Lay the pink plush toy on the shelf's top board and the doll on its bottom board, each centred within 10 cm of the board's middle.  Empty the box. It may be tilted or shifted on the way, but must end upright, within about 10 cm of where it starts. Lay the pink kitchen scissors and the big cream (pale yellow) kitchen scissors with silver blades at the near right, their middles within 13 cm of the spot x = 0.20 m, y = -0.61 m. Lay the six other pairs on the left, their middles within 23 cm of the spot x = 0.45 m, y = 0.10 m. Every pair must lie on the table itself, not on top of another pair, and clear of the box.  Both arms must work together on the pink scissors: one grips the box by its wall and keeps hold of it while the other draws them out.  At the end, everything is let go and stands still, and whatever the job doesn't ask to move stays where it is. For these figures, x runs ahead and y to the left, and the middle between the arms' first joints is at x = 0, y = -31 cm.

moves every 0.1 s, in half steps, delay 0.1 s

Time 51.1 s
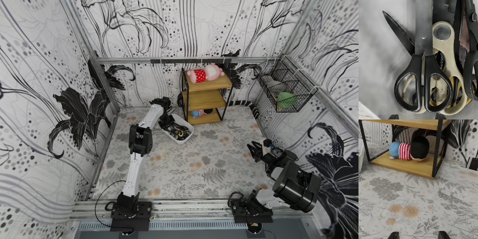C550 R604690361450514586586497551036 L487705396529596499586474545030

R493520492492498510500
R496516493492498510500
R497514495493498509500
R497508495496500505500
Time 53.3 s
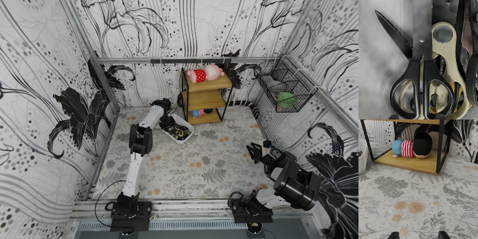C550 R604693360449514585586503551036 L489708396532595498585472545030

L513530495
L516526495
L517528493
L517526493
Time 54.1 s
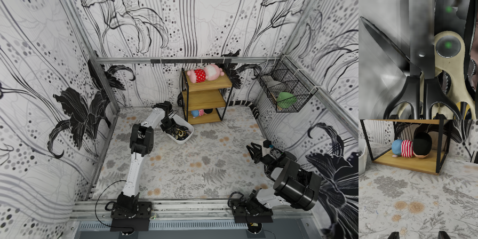C550 R604693360449514585586503551036 L490714397533594499585471545030

L507512489
L506510487
L506510487
L506508487
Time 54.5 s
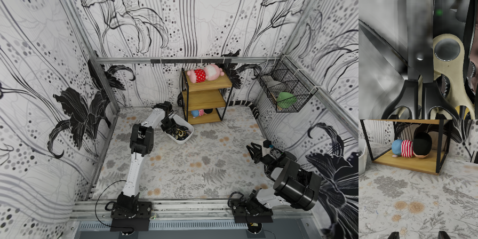C550 R604693360449514585586503551036 L491715397534594500584470545030

L503504489
L498502489
L497500490
L497500490
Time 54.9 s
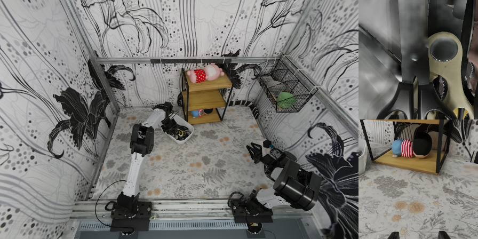C550 R604693360449514585586503551036 L492715397535594499584469545029

L495500491
L495500491
L495500491
L495500491
L496500493
L496500493497500502471
L496500493497500502471
L497498499501500502485
L498498504503500501485
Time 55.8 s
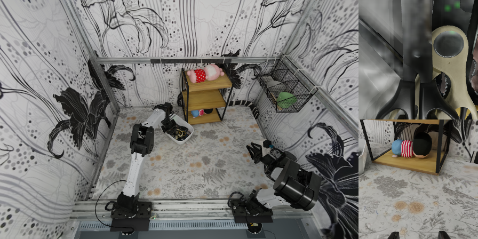C550 R604693360449514585586503551036 L492716395535594497584470545016

L499498503501500502485
hold
L499498503
L499498503
L499498503
hold
L499498503
hold
L499498503
hold
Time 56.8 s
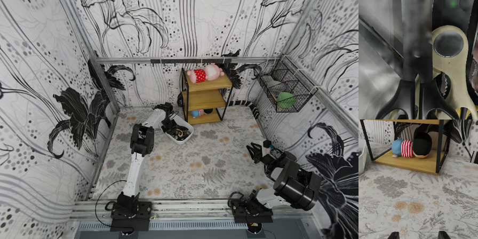C550 R604693360449514585586503551036 L492716395534594497584471545016

L499498503
L500498504
L502498503
L502498503
L502498503
L502498503
L502498503
L502500503
L502500503
L502498503
L502500503
L502500503
L502500503
L502500503
L502500503
L502500503
L500488504505502509490
L500476504506502518490
L498464504508504533490
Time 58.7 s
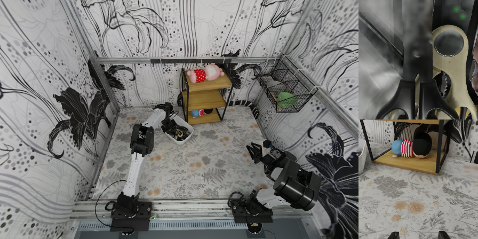C550 R604693360449514585586503551036 L491715395532595497585472545016

L498460501509504543490
L492468495508504553490
L484478489505502560490
L448474482506506550490
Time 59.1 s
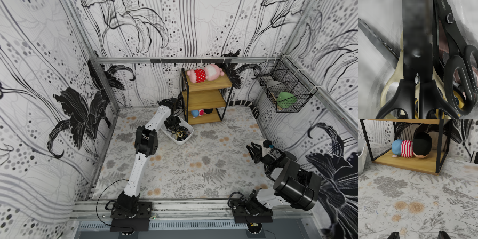C550 R604693360449514585586503551036 L494706398516599505590483539016

L413468475506512538490
L388472469502516527490
L383448499513520513490
L380446509514520508490
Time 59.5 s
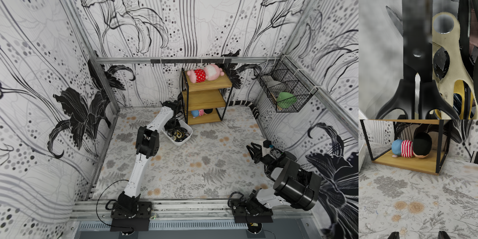C550 R604693360449514585586503551036 L486707391499600501594501533016

L414460516515518505490
L425478514514522503490
L429488514511524503490
L419492513510526501490
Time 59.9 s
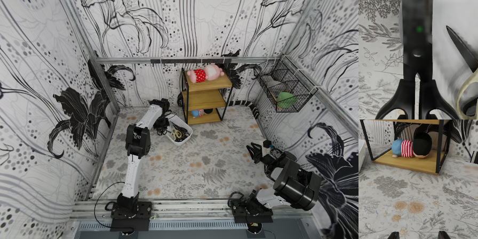C550 R604693360449514585586503551036 L471705391497600501596503527016

L433484516512520500490
L433498516513520499490
L441512514513524499490
L442524511512528500490
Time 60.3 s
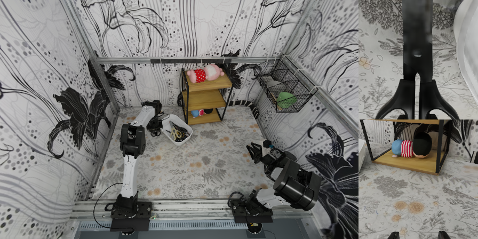C550 R604693360449514585586503551036 L460709391496600500598504519016

L451516515512524500490
L466516520513518499490
L481516523515514498490
L491520520513512499490
